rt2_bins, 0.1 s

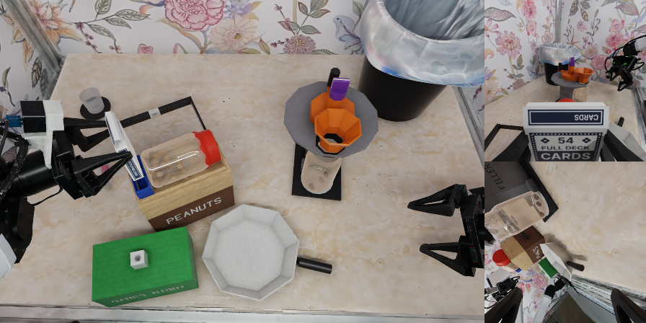R 217 -302 121, 28 73 -62, -61 -37 -70, 92. L 290 208 278, 46 -89 -1, -89 -46 5, 64. Camera 3 -1 710, 51 3 -86, 3 -100 -2

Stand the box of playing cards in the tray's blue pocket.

0 128 128 128 128 128 128 5 128 128 127 128 127 128 103
